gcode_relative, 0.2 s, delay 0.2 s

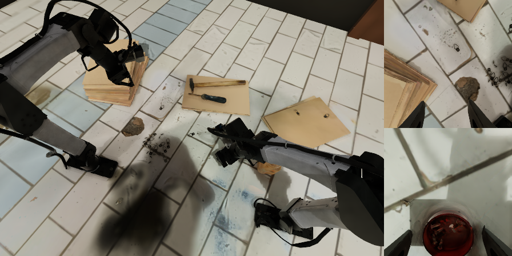R 192 -137 23, 20 24 -95, 78 -63 1, 87. L 307 300 203, 23 -27 -94, -75 -66 1, 51. Camera -95 -56 721, 45 11 -88, 27 -96 2

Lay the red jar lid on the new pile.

T1 G91 G1 X0.0 Y0.0 Z0.0 A0.1 B0.1 C0.1 S79.4
T2 G91 G1 X0.0 Y0.0 Z0.0 A0.0 B0.0 C0.0 S52.2
